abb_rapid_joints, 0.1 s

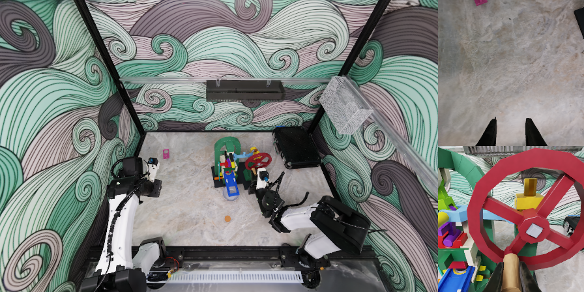R joints 47 89 18 70 37 1, 317 -110 169, 98 18 0, 18 -98 -1, 17. L joints 11 58 59 -64 9 17, 233 324 189, 46 -7 -88, -14 -99 0, 30. Camera -126 57 887, 64 0 -76, 0 -100 0
T_ROB_R: MoveAbsJ [47.0,88.7,17.5,70.4,36.7,1.1], vmax, fine, tool0;
T_ROB_R: g_MoveTo 16.8;
T_ROB_L: MoveAbsJ [10.7,58.4,58.6,-63.9,9.0,17.1], vmax, fine, tool0;
T_ROB_L: g_MoveTo 30.3;

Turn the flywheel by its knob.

T_ROB_R: MoveAbsJ [48.4,88.9,18.1,69.9,38.1,1.2], vmax, fine, tool0;
T_ROB_R: g_MoveTo 13.1;
T_ROB_L: g_MoveTo 30.6;
